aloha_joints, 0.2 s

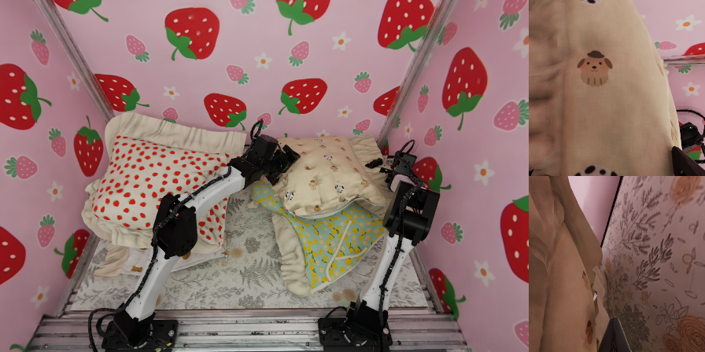R joints -26 136 98 -5 -52 49, 568 -439 78, 75 51 -42, -32 -29 -90, 0. L joints -40 139 127 -22 9 -72, 496 -142 177, 53 -65 -54, 17 -55 82, 94. Camera -123 -48 876, 63 0 -78, -1 -100 0
[-0.694, 2.421, 2.210, -0.378, 0.164, -1.250, 0.98, -0.449, 2.380, 1.710, -0.090, -0.910, 0.861, 0.00]

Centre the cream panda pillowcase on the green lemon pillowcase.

[-0.694, 2.421, 2.210, -0.378, 0.164, -1.250, 0.98, -0.446, 2.389, 1.704, -0.074, -0.916, 0.845, 0.00]
